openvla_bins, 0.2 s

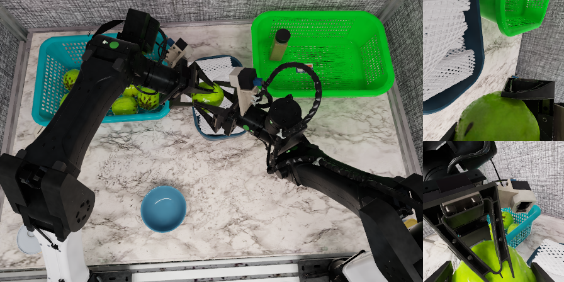R -6 -103 609, -84 -50 21, 53 -68 50, 73. L -17 -106 620, 83 23 52, 56 -29 -77, 63. Camera 750, 0 -28 -96

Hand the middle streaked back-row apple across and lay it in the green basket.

128 128 128 129 128 129 90 128 128 128 128 128 128 62
